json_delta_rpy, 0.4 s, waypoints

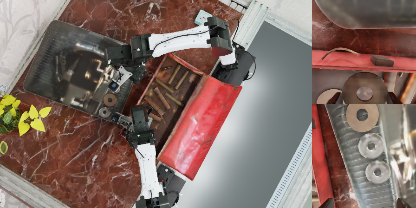R 325 -26 154, 14 29 -95, 99 -11 11, 74. L 202 110 67, 30 -14 -94, 13 -97 19, 51. Camera 102 123 1292, 6 -10 -99, -86 -51 0

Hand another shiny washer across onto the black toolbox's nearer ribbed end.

{"right": {"position": {"x": -25.4, "y": 2.9, "z": 30.8}, "rotation": {"roll": 24.2, "pitch": -1.2, "yaw": 3.6}}, "left": {"position": {"x": -10.0, "y": -14.7, "z": 47.3}, "rotation": {"roll": -20.7, "pitch": -0.4, "yaw": -2.5}, "grip": 0.43}}
